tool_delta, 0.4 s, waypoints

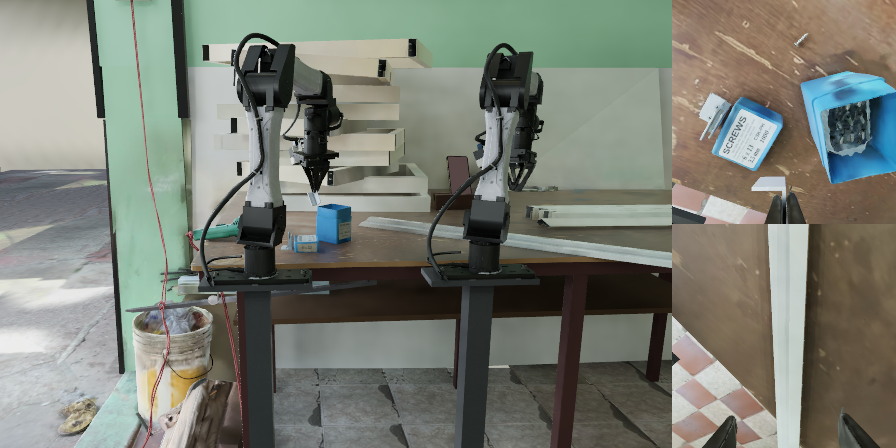R 452 199 1364, -8 99 -13, 55 15 82, 54. L -53 200 1353, -2 100 9, 84 -3 55, 1. Camera 347, 0 21 98, 100 0 0

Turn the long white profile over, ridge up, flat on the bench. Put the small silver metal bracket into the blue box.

R500500500500500500501 L520558495496476476499
